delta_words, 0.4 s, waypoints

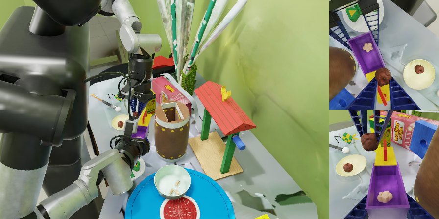R -101 770 695, 15 40 90, 99 1 -16, 52. L -112 706 765, -15 94 -32, -88 2 47, 20. Camera 851, 0 67 75, 100 0 0

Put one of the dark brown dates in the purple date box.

R right 0 tipaway 0 close 41 L right 20 down 28 near 17 tipnear 8 ccw 19 tipleft 4 close 4
